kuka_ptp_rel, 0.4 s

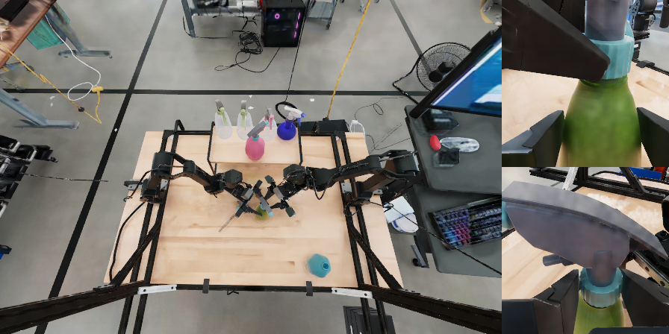R joints -2 91 39 25 -29 -15, -64 -42 144, -45 79 -42, 86 50 2, 28. L joints 5 123 49 61 36 8, -66 -38 95, -53 -83 -17, -84 53 0, 48. Camera -253 8 928, 42 1 -91, 1 -100 0

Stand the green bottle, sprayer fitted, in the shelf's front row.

R: PTP_REL {A1 -0.28, A2 1.38, A3 -1.02, A4 3.56, A5 -0.98, A6 2.19}
R: GRIP(0.0)
L: PTP_REL {A1 -0.08, A2 -0.01, A3 0.02, A4 0.01, A5 0.11, A6 0.06}
L: GRIP(4.5)
